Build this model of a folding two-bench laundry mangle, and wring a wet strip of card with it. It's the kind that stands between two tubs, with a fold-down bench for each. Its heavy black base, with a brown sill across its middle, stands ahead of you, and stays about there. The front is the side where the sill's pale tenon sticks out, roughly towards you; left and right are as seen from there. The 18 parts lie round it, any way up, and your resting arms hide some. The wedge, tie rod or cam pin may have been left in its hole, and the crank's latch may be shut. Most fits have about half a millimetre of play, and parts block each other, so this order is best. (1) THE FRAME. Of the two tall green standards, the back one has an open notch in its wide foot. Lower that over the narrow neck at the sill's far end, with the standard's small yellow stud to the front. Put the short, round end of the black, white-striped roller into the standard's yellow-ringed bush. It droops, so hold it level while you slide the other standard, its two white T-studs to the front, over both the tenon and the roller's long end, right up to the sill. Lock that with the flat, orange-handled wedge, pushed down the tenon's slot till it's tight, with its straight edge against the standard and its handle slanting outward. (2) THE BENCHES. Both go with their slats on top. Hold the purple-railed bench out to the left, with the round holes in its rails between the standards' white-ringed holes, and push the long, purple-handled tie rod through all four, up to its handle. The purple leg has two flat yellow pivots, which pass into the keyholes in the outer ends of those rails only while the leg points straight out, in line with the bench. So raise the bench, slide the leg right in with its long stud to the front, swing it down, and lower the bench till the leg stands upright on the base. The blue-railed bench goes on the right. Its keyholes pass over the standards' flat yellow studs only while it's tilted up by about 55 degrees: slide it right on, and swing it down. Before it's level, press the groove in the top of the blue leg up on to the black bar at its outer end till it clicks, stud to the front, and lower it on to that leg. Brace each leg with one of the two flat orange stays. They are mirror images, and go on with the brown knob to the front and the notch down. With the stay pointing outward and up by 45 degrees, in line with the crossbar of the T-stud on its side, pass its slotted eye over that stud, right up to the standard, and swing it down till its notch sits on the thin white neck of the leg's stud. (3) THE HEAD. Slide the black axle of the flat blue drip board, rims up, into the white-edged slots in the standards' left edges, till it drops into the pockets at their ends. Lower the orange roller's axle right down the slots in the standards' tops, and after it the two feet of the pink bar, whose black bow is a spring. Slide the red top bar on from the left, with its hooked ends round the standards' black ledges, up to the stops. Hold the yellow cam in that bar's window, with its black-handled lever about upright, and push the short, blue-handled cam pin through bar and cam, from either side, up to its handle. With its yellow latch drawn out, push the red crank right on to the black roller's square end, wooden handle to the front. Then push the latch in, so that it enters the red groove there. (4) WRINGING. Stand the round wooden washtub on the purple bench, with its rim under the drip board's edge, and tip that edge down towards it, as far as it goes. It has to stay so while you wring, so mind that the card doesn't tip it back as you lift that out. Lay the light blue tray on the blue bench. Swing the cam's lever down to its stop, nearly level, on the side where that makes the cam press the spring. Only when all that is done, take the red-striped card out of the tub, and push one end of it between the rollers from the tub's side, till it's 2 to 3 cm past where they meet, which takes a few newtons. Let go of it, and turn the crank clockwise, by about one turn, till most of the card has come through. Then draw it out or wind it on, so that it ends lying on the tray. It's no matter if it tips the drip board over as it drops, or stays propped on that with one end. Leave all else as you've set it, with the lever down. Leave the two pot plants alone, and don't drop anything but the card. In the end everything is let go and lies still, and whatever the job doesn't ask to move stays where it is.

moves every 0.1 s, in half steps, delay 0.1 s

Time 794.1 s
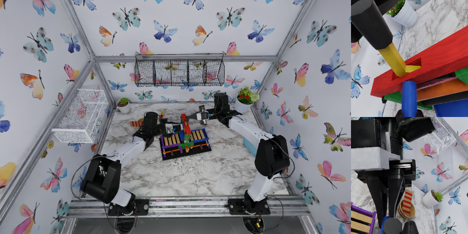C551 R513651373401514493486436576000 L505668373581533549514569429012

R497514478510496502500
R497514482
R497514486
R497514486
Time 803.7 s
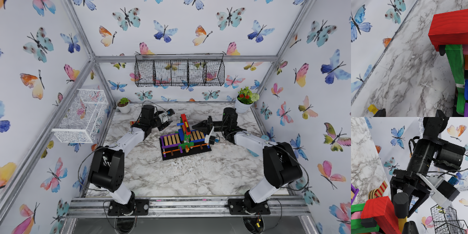C551 R521659364400506498494403525000 L492674391563547562548539421047

R502466492514494505500 L451550562463450488500
R500478498508496502500 L449552560465450488500
R500490502 L447552558465450488500
R500496504 L445554553467448488500
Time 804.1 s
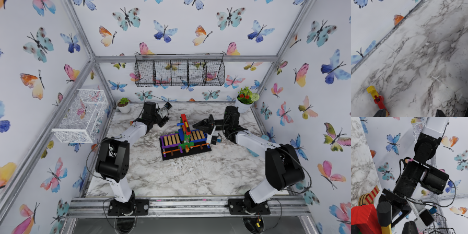C551 R522654361400504494495402518000 L487680402551555566566524429047

R500500504 L444554551468448491500
R500502504 L442558549470446491500
R500502504 L440560549470446491500
R500502504 L438564547472448491500
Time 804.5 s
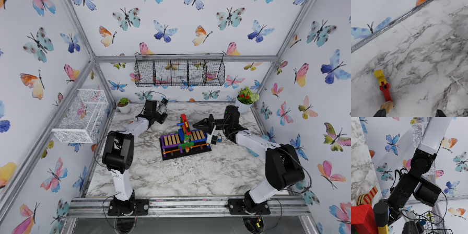C551 R522653361400503494496402517000 L481688411538562569582511445047

R500504504 L438566547476448491500
R502504502 L446572538480456493500
R500504502 L457570528484466495500
R500504502 L465564520488474495500
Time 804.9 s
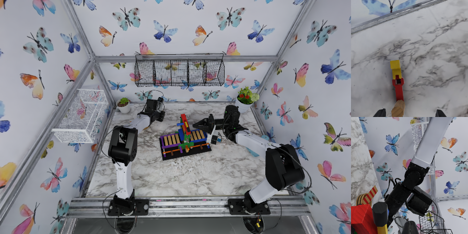C551 R521653362400503494496402517000 L475698418526568569593503463047

R500504502 L471544517494482498500
R502502502 L479530519498488498500
L487520523502492500500
L491516524502494500500
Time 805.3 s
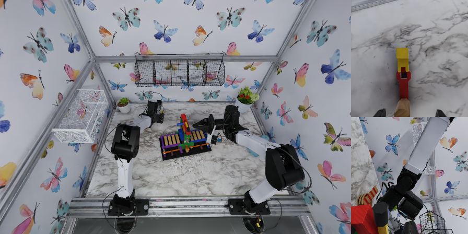C551 R522653362400504494495402518000 L472706420521571567595500470047

L491518520
L493520516
L493520516
L495520514
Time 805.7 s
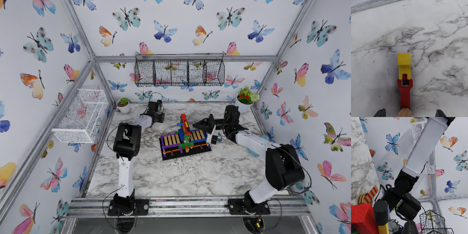C551 R522653362400504494495402518000 L473708422521571567596500471047

L495518514
L496512510
L494508508
L494504506
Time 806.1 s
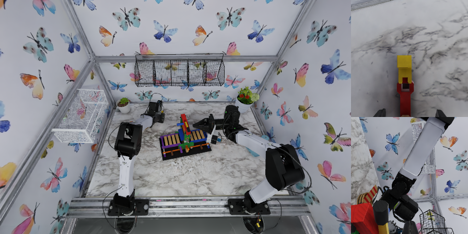C551 R522653362400504494495402518000 L473710424520571567596500471047

L494504506
L494504504
L494506504
L494506502
L496506502
L496504502
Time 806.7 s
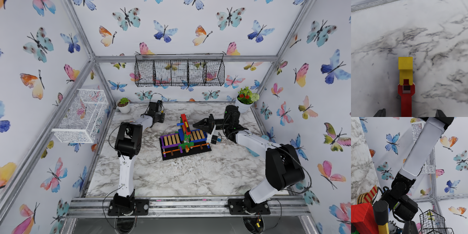C551 R522653362400504495495402518000 L473711424520571568596500472047

hold
hold
L498498502
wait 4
L497512512
L499524524
